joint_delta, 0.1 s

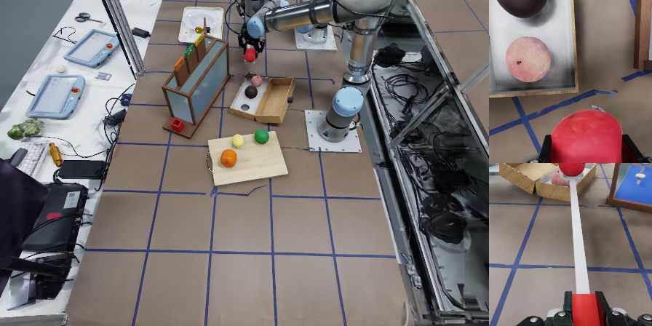R joints 47 -73 116 -86 -53 -153, 432 -372 96, -2 84 -55, 100 4 2, 25. L joints -120 -104 -104 -62 91 -98, 411 -15 134, 0 1 -100, 93 -37 0, 62. Camera 457 1128 1017, -2 -49 -87, -100 -2 4

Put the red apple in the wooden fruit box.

R500500500500500500475 L517534507461499517460
